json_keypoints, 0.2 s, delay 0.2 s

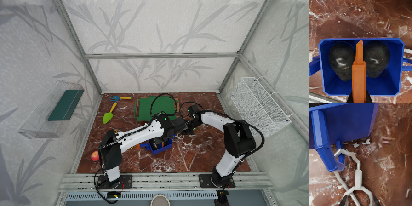R 287 -114 60, -6 58 -81, 99 14 2, 29. L 204 28 161, 28 10 -95, 37 -93 1, 12. Camera -133 63 882, 65 0 -76, -1 -100 -1
{"right": {"points": [294.9, -184.4, 157.4, 263.1, -117.6, 59.8, 311.3, -110.8, 60.9]}, "left": {"points": [170.5, 15.5, 275.0, 210.3, 12.8, 160.7, 198.6, 42.4, 160.3]}}

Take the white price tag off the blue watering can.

{"right": {"points": [291.1, -166.8, 153.9, 256.8, -97.7, 58.7, 305.8, -90.7, 59.0]}, "left": {"points": [170.9, 14.6, 273.3, 208.3, 18.2, 158.9, 200.8, 36.8, 158.8]}}
